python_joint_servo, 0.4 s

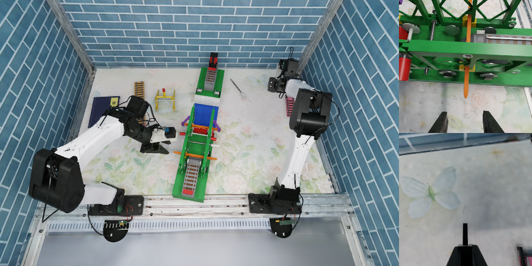R joints -10 127 92 -14 -2 -1, 570 -395 66, 65 -8 -75, -14 -99 -2, 14. L joints -21 76 51 -53 39 71, 192 116 139, -8 -65 -76, -99 12 -1, 38. Camera -171 13 890, 49 -3 -87, -1 -100 2
right.servo_j([-0.171, 2.216, 1.611, -0.240, -0.032, -0.024])
right.gripper.move(0.014)
left.servo_j([-0.367, 1.335, 0.894, -0.917, 0.689, 1.247])
left.gripper.move(0.038)

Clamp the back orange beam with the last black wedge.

right.servo_j([-0.176, 1.989, 1.340, -0.208, -0.191, -0.230])
right.gripper.move(0.000)
left.servo_j([-0.291, 1.213, 0.871, -0.955, 0.595, 1.111])
